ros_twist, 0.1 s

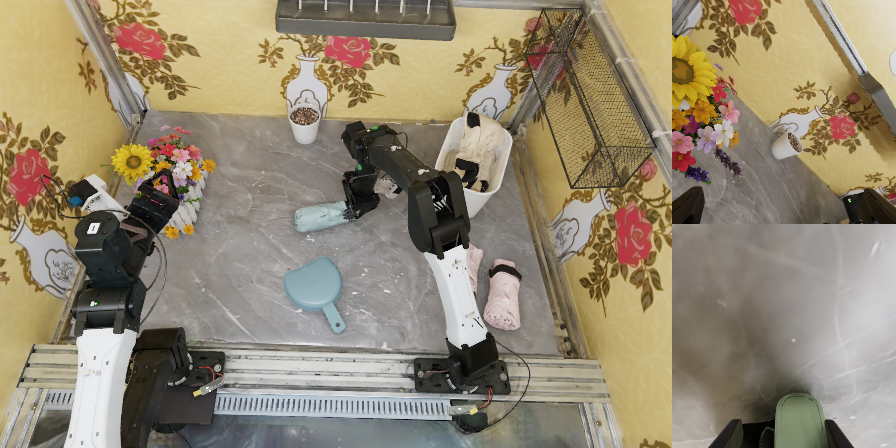R 408 -72 32, -8 16 -98, -95 -30 2, 46. L 252 312 304, 99 0 -14, 11 -64 76, 91. Camera -191 -14 927, 52 -1 -85, 2 -100 3

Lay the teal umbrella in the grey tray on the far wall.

right_twist: {linear: {x: 0.053, y: -0.004, z: 0.111}, angular: {x: 0.03, y: -0.57, z: -0.08}}
right_gripper: {position: 0.001}
left_twist: {linear: {x: 0.000, y: 0.000, z: 0.000}, angular: {x: 0.00, y: 0.00, z: 0.00}}
left_gripper: {position: 0.091}
